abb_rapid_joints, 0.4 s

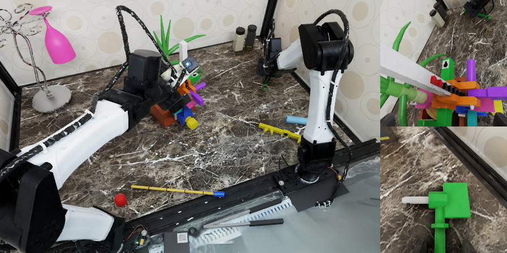R joints -11 120 63 15 18 14, 486 -454 18, 63 -44 -64, -56 -83 2, 37. L joints -45 72 55 -9 2 38, 289 17 248, 62 -65 -45, -76 -36 -54, 94. Camera -237 166 730, 59 -21 -78, -34 -94 0
T_ROB_R: MoveAbsJ [-11.4,120.1,62.8,15.1,17.6,13.6], vmax, fine, tool0;
T_ROB_R: g_MoveTo 37.2;
T_ROB_L: MoveAbsJ [-45.4,72.0,55.1,-9.0,1.8,38.2], vmax, fine, tool0;
T_ROB_L: g_MoveTo 94.4;

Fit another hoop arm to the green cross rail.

T_ROB_R: MoveAbsJ [-11.5,121.5,63.7,16.0,16.3,13.5], vmax, fine, tool0;
T_ROB_R: g_MoveTo 34.3;
T_ROB_L: g_MoveTo 94.8;
